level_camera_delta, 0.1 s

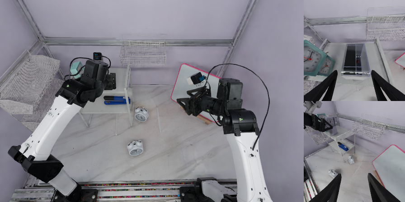R 141 468 413, -60 42 68, 75 0 66, 59. L -216 470 527, -13 48 87, 99 8 10, 77. Camera 879, 1 77 64, 100 -1 0

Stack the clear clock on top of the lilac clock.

R500500500500500500501 L505478470505500495501
